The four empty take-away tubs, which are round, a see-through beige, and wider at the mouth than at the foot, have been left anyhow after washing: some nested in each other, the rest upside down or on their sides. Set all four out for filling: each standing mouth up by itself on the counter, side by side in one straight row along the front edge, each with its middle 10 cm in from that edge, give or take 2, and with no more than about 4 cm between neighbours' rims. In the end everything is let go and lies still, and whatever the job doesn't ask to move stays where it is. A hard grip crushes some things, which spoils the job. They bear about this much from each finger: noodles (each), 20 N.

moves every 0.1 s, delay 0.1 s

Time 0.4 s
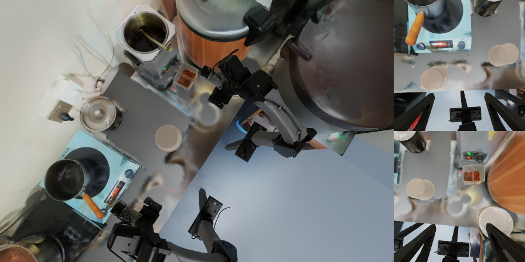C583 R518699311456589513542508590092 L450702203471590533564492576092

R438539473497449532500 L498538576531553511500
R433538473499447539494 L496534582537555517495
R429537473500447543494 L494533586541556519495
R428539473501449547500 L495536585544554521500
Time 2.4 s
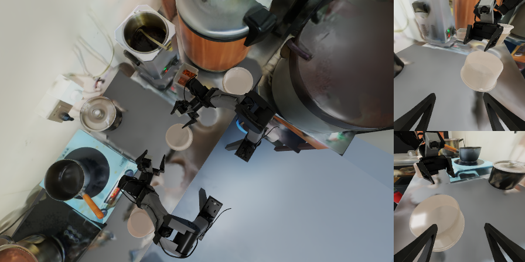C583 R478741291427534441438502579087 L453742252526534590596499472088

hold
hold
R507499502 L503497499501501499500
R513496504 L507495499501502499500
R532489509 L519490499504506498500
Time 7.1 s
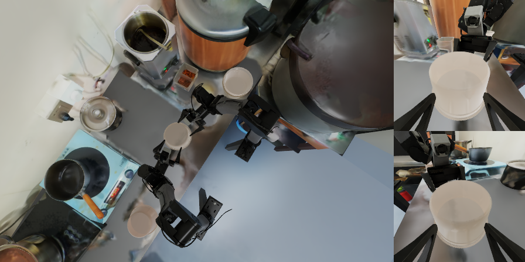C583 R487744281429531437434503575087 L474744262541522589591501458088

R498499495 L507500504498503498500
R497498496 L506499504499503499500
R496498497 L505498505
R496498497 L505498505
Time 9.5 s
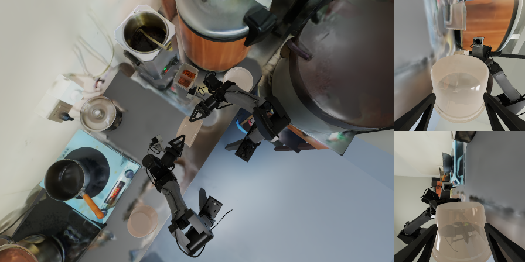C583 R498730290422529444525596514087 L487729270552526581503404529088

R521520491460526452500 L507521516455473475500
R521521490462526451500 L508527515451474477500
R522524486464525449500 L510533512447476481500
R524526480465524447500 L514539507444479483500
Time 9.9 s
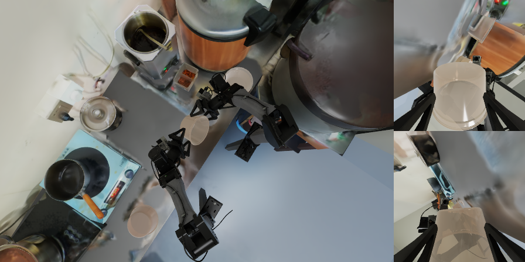C583 R503735294424548456559579484087 L490731274545545577475424560088

R524528477468522444500 L514547503441483486500
R522530476471519443500 L516553500440486486500
R519534475473515450500 L518555494447490487500
R517537474476512457500 L520553490455494488500
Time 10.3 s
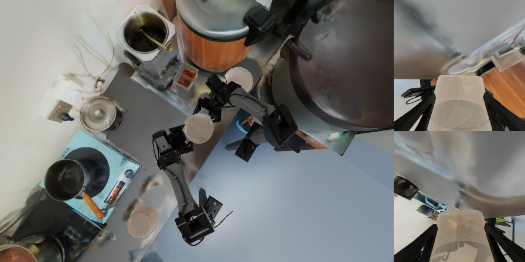C583 R508744294450577461584531455087 L491743277539580546456472585088

R513534475480509471500 L520544490470496489500
R507528479484507482500 L517536497483497492500
R503525482487506490500 L515529503492498494500
R500526484489505494500 L514529506496499495500
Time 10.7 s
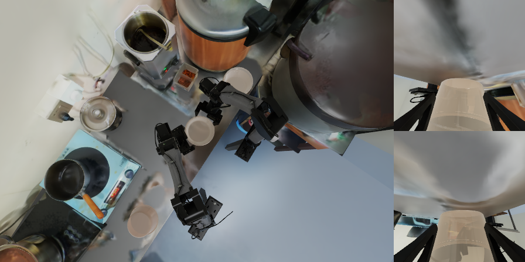C583 R511752292465582455586509450087 L492753272542586527453495588088

R500524484490505495500 L514529507497499495500
R499521485491504496500 L514527508498499495500
R497515487492504497500 L512521510500499496500
R497513487492504498500 L512519510500499496500
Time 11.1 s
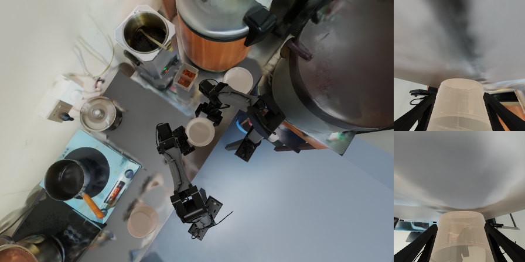C583 R512756291466582454586506449087 L493756271543587525452498588088

R497513487492504498500 L512519510500500496500
R498512487492504498500 L512519510500500496500
R498512487492503498500 L512519510501500496500
R498511487492503498500 L512519510501500496500
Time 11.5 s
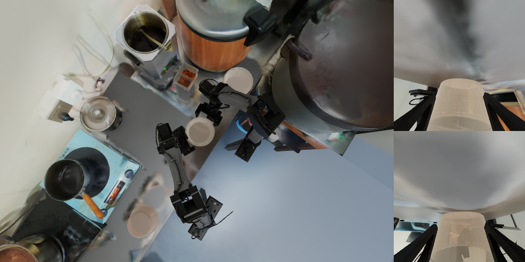C583 R512756291466583455585507448087 L493756271543587525451499587088

R498511487491503498500 L512519510501500496500
R498511487492503498500 L512518510500500496500
R498511486492503498500 L512517510500501496500
R498510487492503498500 L512517510500501496500
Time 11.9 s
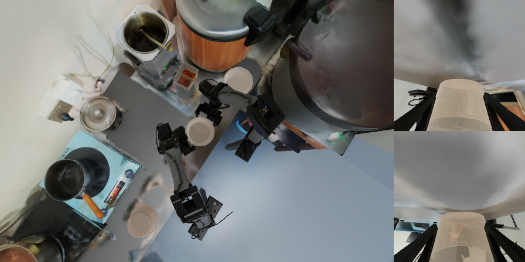C583 R512756291466582455585506448087 L493756272543587526451498587088

R498511487492503498500 L512517509500501496500
R498511486492503498500 L513518509500501496500
R499512486492503498500 L513519509500501496500
R500514485492503498500 L514521508500501496500
R501516484492503498500 L515523507500501496500
R505516487492503497500 L514524503499500497500
R509516490493503497500 L512525499498500497500
R513511497494503496500 L505521492496500498500
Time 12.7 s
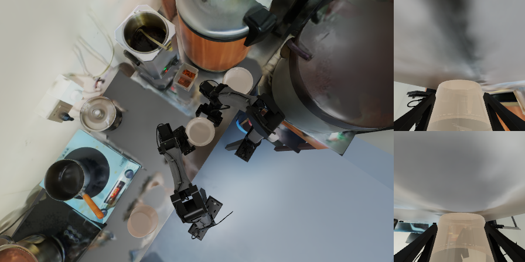C583 R513758290467582454585506448087 L493758272542587527451497587088

R518507504496503495500 L497516485495500499500
R521490508496502495500 L491502480494499499500
R525475511497502494500 L485489476494499500500
R525456510498499495500 L482469473494500501500
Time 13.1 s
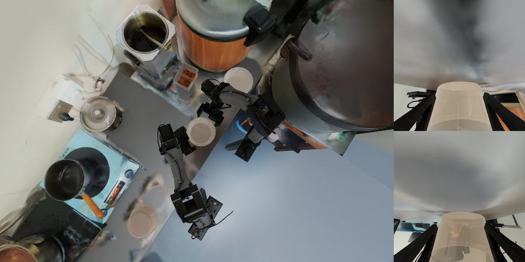C583 R515755293465581454584505446087 L494758271544586525452499587088

R526444506498497496500 L478449473495500502500
R519446497500487502500 L473443465498505505500
R513453489501478507500 L472449452498510507500
R500465479503466516500 L469468429497520510500
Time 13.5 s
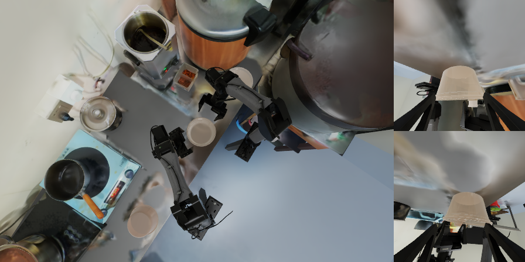C583 R515736297462581456587516453087 L488740266542586528454493589088

R488472476505458524500 L465483415497528514500
R476477472508452531500 L462492407498535518500
R469481472509451535500 L462498401498539521500
R464488473509451537500 L464501399498542521500
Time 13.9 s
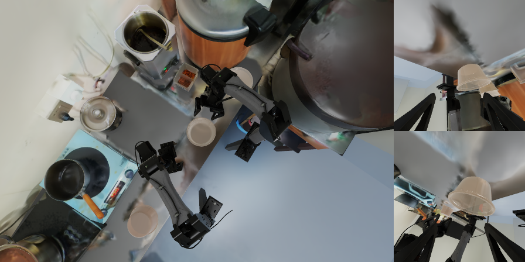C583 R507725291459574448588547497087 L477732246536590526479481596088

R461493474509452538500 L464502399498543521500
R458497473509453540500 L464503400498544521500
R455499472510454542500 L466504400498546521500
R452502472510456545500 L468505401498547520500
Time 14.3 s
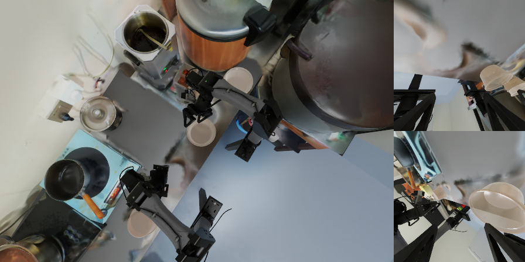C583 R494721281461564434554574539087 L465730221523594524517472595088

R448505472510457548500 L469505402498548520500
R446509471510459551500 L471507404497548519500
R444512470509460553500 L473508405497549518500
R444515468508461555500 L473509408498549518500
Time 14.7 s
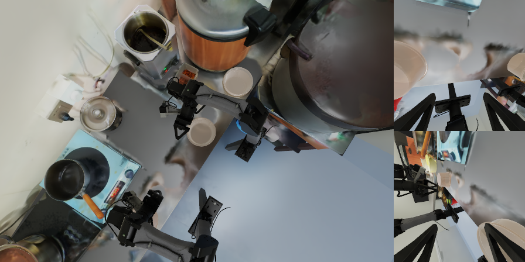C583 R478721270465553422494581558087 L453729194509597523556476579088

R443517467507462556500 L472510409499549518500
R445522464506464558500 L470512412500550519500
R447525463504465559500 L465514415500550519500
R449530462502467559500 L466522426501546516500
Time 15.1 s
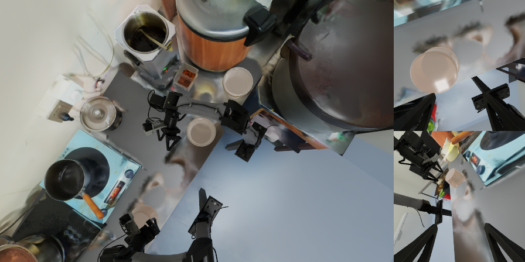C583 R462724257473540413434558547087 L444730167499597525585488551088

R450533462501468559500 L470528438502542514500
R461541464500475549500 L481529460501532509500
R472547466499480540500 L489526476501523506500
R486544476498488525500 L495518487500514503500
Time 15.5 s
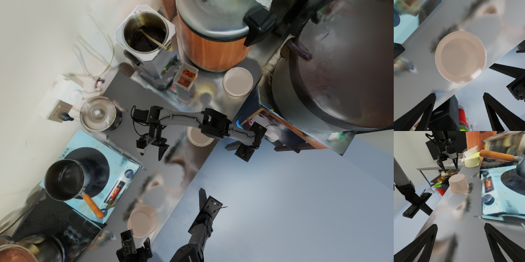C583 R449731245481531407405519525087 L437736153496596528597497524088

R489537487499494516500 L499514490500507500500
R492527497499498509500 L502514491500503497500
R496524502499500503500 L503514491500501496500
R498524504 L504514491500500496500
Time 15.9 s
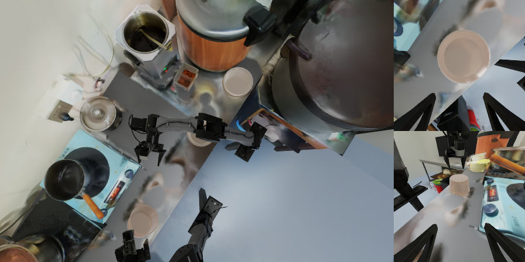C583 R446736239484527405401500517087 L435736153493596529599503515088

R500525503 L504514491500500495500
R501525503499501497500 L504513491500500496500
R501525503499501497500 L504509493500500496500
R501523503499501496500 L504504496
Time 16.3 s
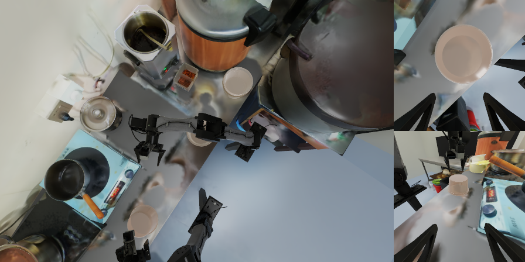C583 R446738239484527405401500517087 L435739151496595530599500515088

R500516503 L503502498
R500509503 L503501499
R500503502 L503501499
L503501499
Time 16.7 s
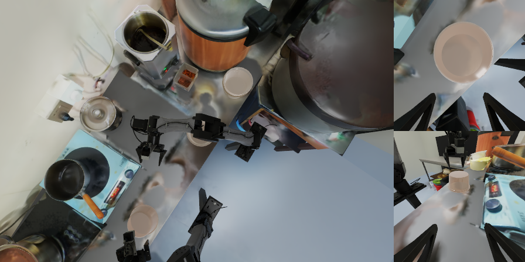C583 R446742239484527405401501517087 L435739151496595530599500515088

L503501499
L503501499
L502501500
L502501500
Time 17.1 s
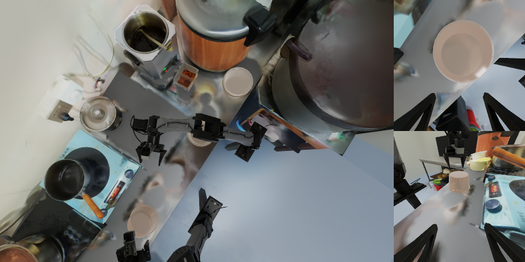C583 R446742239484526405401501517087 L436739151496596529599499515088

L502500501
hold
hold
hold
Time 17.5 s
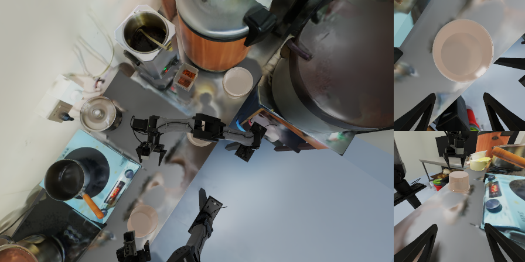C583 R446742239484526405401502517087 L436740151497596529599499515088

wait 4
L501504501
L501508501
L501521501
L499531500500501501500
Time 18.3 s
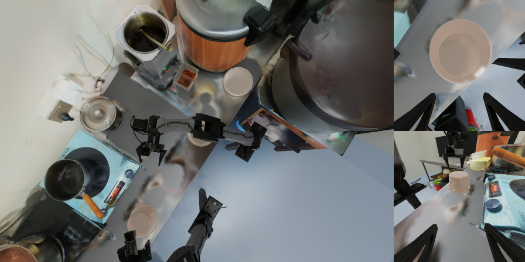C583 R446742239484526405401502517087 L438742151500595530599496515088

L494539498499502503500
L488541496498503506500
L484534496497503508500
L483526496497503509500
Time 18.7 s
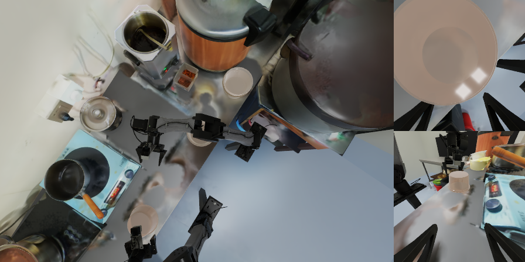C583 R446742239484526405401502517087 L441754153504595532599491514088

L482514504497503509500
L483507512497503508500
L488503524499503507500
L492500534501502507500
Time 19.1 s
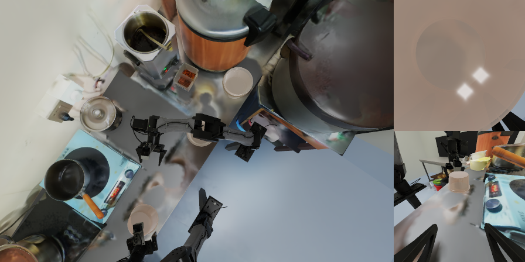C583 R446742239484526405401502517087 L440758154503595531599493512088

L495496538503501508500
L493490540505500510500
L490486542507499511500
L490487544509498511500
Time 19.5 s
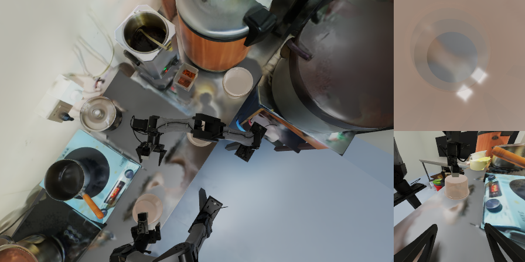C583 R446742239484526405401502517087 L445761167507594533599490506088

L492488546511498511500
L493488548513498510500
L492487549515498511500
L490486550516499511500
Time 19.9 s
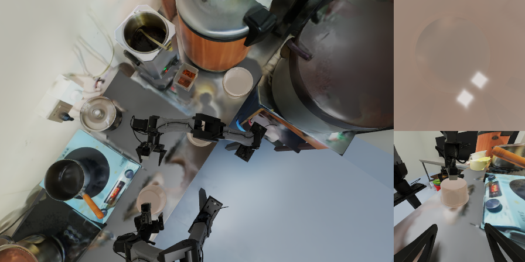C583 R446742239484526405401502517087 L448761178507592539599490505088

L491486550517499511500
L491486551518499511500
L492486550519498510500
L491485549519499510500
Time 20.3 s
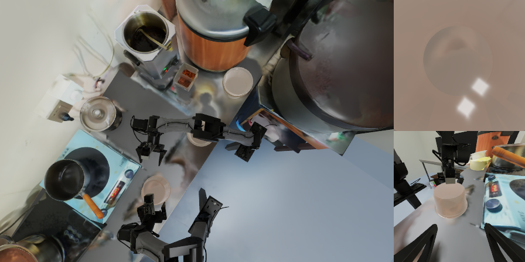C583 R446742239484526405401502517087 L452761192507586550600491503088

L489482536518497510500
L487479525517496510500
L487469508523490512500
L488460498530486513500
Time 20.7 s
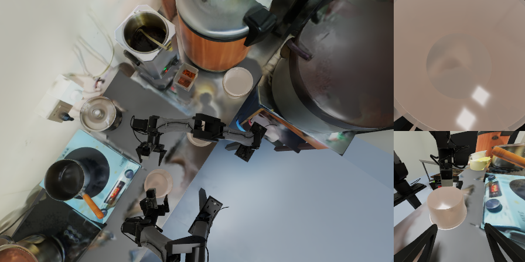C583 R446742239484526405401502517087 L453760199505580560599491504088

L488447491540481516500
L486438492548480520500
L487442499543486521500
L487449502535491521500
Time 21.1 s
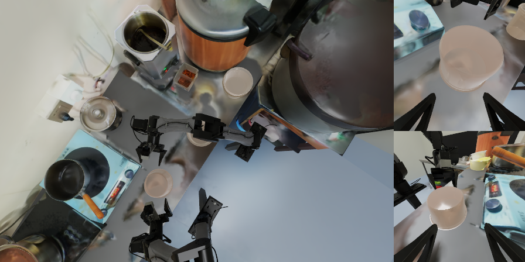C583 R446742239484526405401502517087 L453751192482554582595488529088

L487459505522497520500
L489469505514499517500
L490476504508500515500
L490480503506500514500
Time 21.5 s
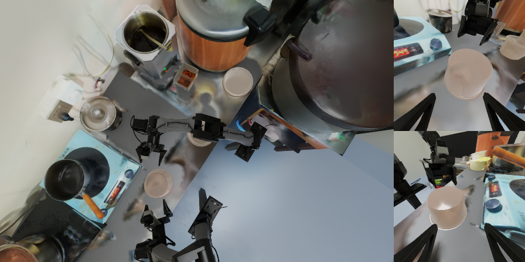C583 R446742239484526405401502517087 L452745193476540589595489530088

L490481502504500513500
L491482501504500513500
L492485501503500511500
L495490501503500507500
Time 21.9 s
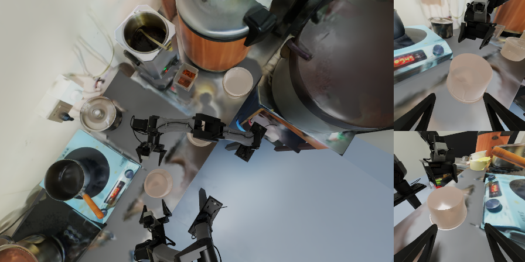C583 R446742239484526405401502517087 L451742194473535590595496530088

L497495500502500504500
hold
hold
hold
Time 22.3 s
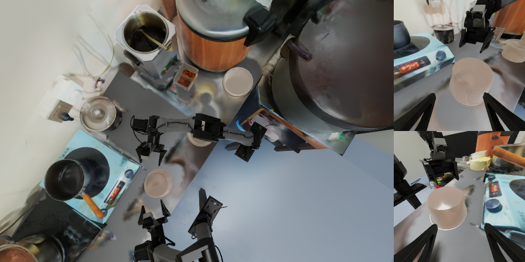C583 R446742239484526405401502517087 L450740194472532590595499530088

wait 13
R504502496502499500500 L504504500498500498500
R507504493503499500500 L507506499496500498500
R513512484506499499500 L513514500493499497500
R518519476509498499500 L517520501490498496500
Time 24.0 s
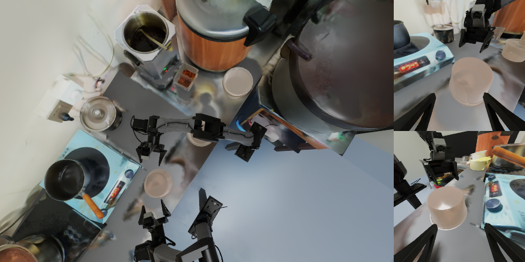C583 R447745239485527405402505517087 L451741194472534590595499530088

R513520472510498502500 L512529508491498497500
R504513468508498508500 L502534514493499498500
R497506473506499511500 L494533516495499500500
R494504479504501511500 L488528514496498502500
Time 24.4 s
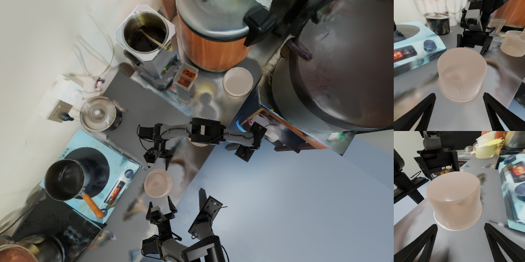C583 R453756231490533406402512515087 L457749197474539588595496530088

R492498482503501510500 L485520510497497502500
R494494482502500510500 L485514510498498502500
R497486479501497509500 L487504507501499503500
R503483477499495507500 L493499506503501502500
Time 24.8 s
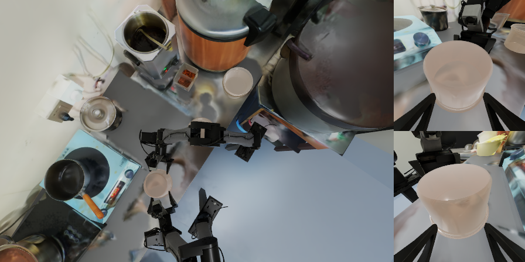C583 R453761227489533406402510515087 L456755201473540588595498530088

R505476478499495507500 L499493505503502500500
R505470479499495506500 L501486505503502499500
R505459480499495506500 L500475505503502499500
R504447480499495507500 L500464505503502499500
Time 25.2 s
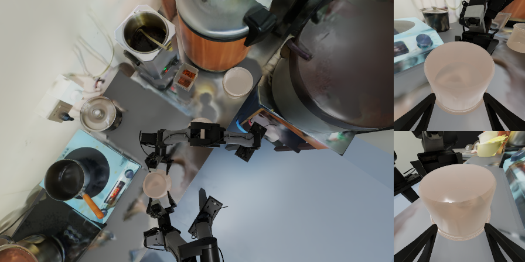C583 R453760226489533406401509515087 L455754201472540587595499531088

R503445482499496507500 L500465505503502499500
R503446485499496507500 L501472505503502498500
R504457485499496506500 L502483505503502497500
R505465485498496505500 L502490505503502497500
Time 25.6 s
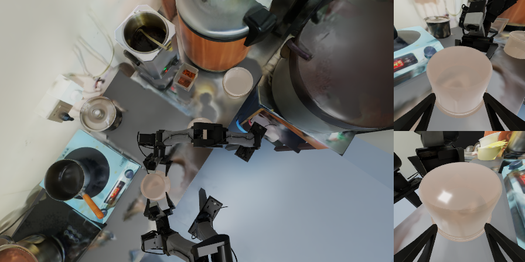C583 R453753225490533406401508514087 L455745201471539587595501531088

R504468485498496506500 L502493505503502497500
R503468485498496507500 L501493505503502498500
R503468485498496508500 L501493505503502499500
R502467485498496509500 L500493505503502499500
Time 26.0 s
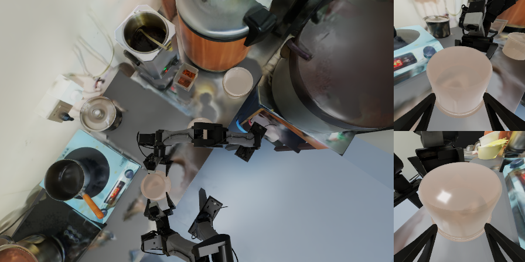C583 R453753225490534406402510514087 L455745201472539588595499531088

R502468485498496508500 L500493505503502499500
R503472485497496507500 L501495504502502499500
R504477485496496506500 L502497504
R504478485495496505500 L503497504
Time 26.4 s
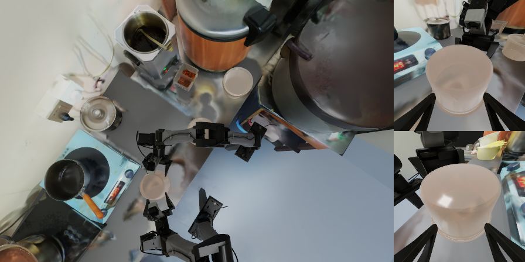C583 R453751225489536407401507515087 L455744201472539588595499530088

R504478484495495505500 L503498504
R505479484496495505500 L503498504
R505475484495496500500 L503494504504502494500
R506471484494497495500 L503491503506502490500
R508462484492500481500 L504482502513502476500
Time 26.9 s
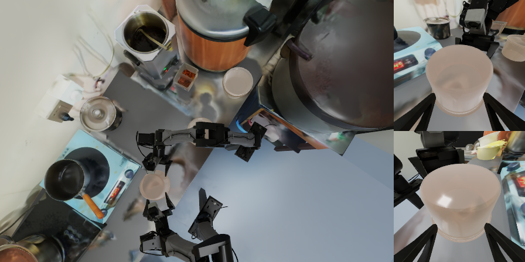C583 R452749225489536407402509515087 L454742201473539588595497530088

R511455484490502467500 L506477501519501463500
R513453484487505455500 L509475501523498452500
R516456484485508447500 L513474501525496447500
R520468484484511441500 L516478501523493444500
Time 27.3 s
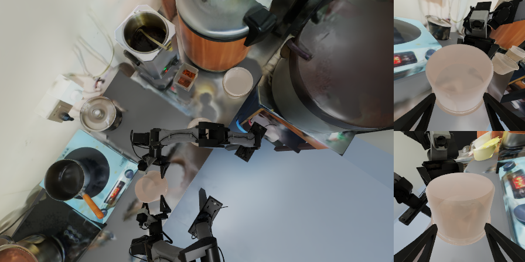C583 R452738224492532405411540520087 L452735200484531594587459528088

R519474485484514438500 L515480501522491442500
R515476486485517441500 L513483501519488441500
R509477487486519444500 L509486501517485439500
R502479487488522449500 L506488501513483439500
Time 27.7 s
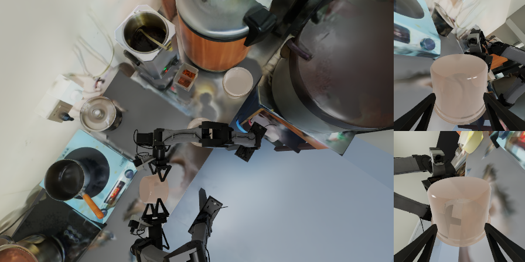C583 R458734223492524403457587525087 L453731199486522597553419526088

R497482488491525450500 L504490501510481438500
R494486488494528451500 L504493501506480438500
R491491488498531450500 L503496502502480439500
R488500487503533450500 L501504502498480438500
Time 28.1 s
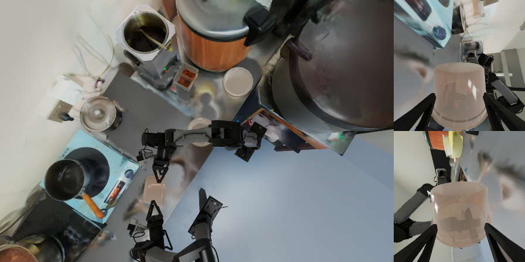C583 R460729222481522404510597521087 L453728198480527594503404528088

R487508488507535450500 L502509504494480437500
R488516490511534451500 L503514506489482438500
R492521490513533450500 L504516507485484440500
R496522487516529450500 L503518507481487444500
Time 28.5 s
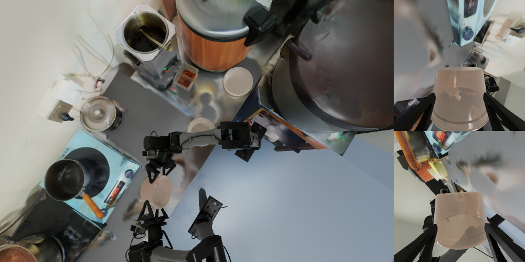C583 R457731222468543415562577515087 L451731197483549585449422535088

R499524486518526449500 L505520506478488445500
R503535488521523447500 L511529507475490444500
R506550490522519445500 L518537505472492441500
R510558491519514451500 L524540504475494447500
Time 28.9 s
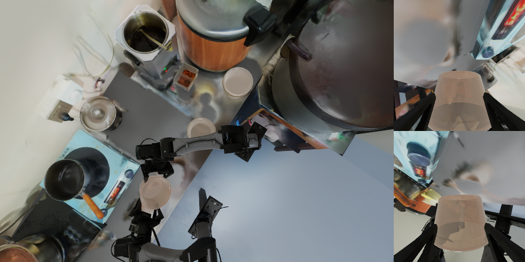C583 R454731222473568432590544508087 L445736197496570571424452543088

R515557490516510459500 L527538504478496454500
R517549487509506472500 L529532505486496466500
R514541485505503483500 L524526506492497476500
R509535483501502491500 L519522507497497483500
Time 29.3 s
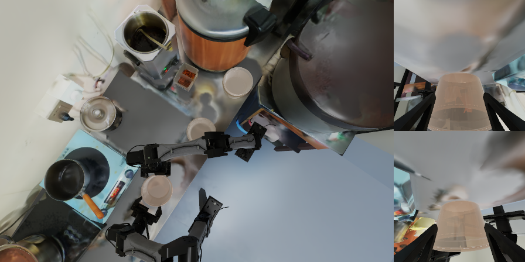C583 R455745224495585447600507502087 L447748196521582554413490548088

R505535482499501494500 L517524507499497487500
R504536482498500495500 L515523508500497488500
R500532482498500497500 L511520508500497491500
R496527482 L507514509500497493500
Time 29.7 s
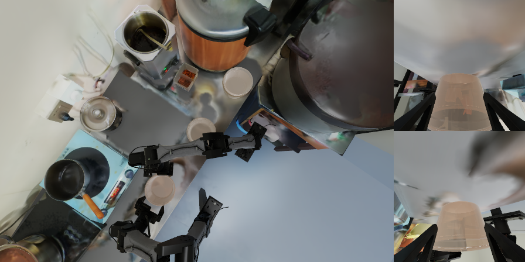C583 R457749224499585448600502502087 L450753196525581553412496548088

R496524483 L507511509501497493500
R497522483 L507509509501498493500
R497522482 L508509509501498493500
R497522482 L508509509501498493500
R497522482 L508509509501498493500
R497522482 L508509509501498493500
R497522482 L508509509501498493500
R497523482 L508510508501498493500
R498523482 L509511508501498493500
R499526481 L510513507501498493500
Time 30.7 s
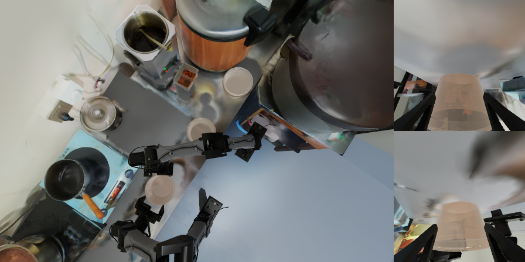C583 R457749224499585448600502501087 L450753196525581553412496547088

R501528480 L512516506501498493500
R503528484 L510516501500498494500
R504526488499500500500 L510516496499499494500
R504519499501500500500 L506511488498499495500
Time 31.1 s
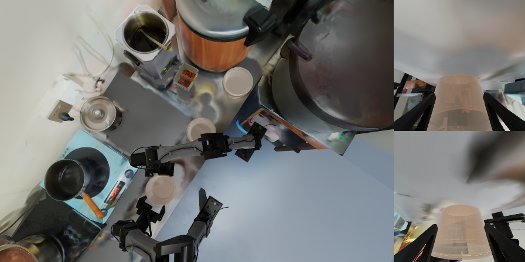C583 R458753223500585447600500500087 L451755196525581553412497547088

R504511511504501500500 L502507480496499496500
R505493520505501500500 L500491475496500497500
R505479529506501500500 L500475472495501497500
R506457533506501500500 L501457473495503497500
